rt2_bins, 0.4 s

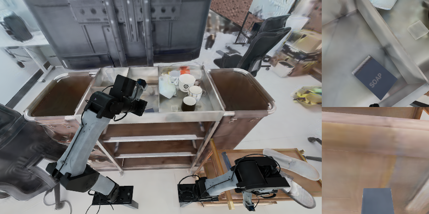R 49 -494 49, 28 -5 -96, -6 100 -7, 14. L 312 44 497, 59 -35 -73, -51 -86 0, 0. Camera -107 -41 958, 66 0 -75, -2 -100 -2

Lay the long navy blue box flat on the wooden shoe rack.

0 128 130 124 128 128 127 255 128 128 128 128 128 128 255
